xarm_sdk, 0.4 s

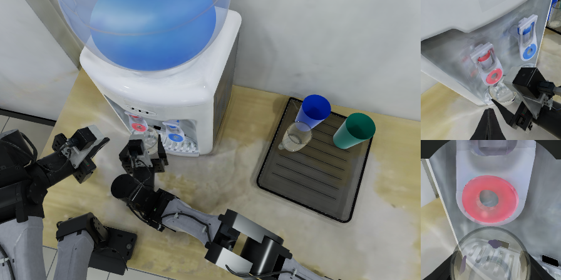R 280 250 81, 95 28 -16, 29 -96 0, 72. L 215 302 208, 77 -41 -49, -58 -77 -27, 0. Camera 58 14 806, 34 8 -94, 22 -97 0
right.set_servo_cartesian([280.2, 249.9, 80.8, 178.9, -80.9, 17.8])
right.set_gripper_position(669)
left.set_servo_cartesian([214.9, 301.7, 207.6, -150.9, -56.3, -62.1])
left.set_gripper_position(0)

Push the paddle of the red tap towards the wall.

right.set_servo_cartesian([218.3, 230.7, 89.7, 178.3, -80.1, 16.5])
right.set_gripper_position(484)
left.set_servo_cartesian([200.8, 300.7, 205.7, -165.3, -53.5, -43.3])
